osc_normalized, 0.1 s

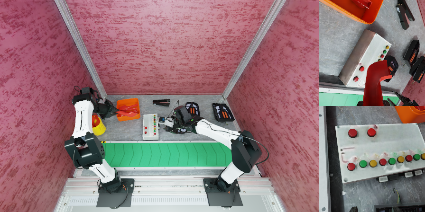R 318 18 151, 29 63 -72, 96 -16 25, 32. L 368 323 247, 39 -52 -76, 52 -56 65, 18. Camera -120 67 892, 64 -1 -77, -1 -100 1

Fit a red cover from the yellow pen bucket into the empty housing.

[-0.001, 0.000, -0.006, -0.009, 0.001, -0.002, 0.31, -0.006, -0.131, -0.058, -0.104, 0.131, 0.035, 1.00]
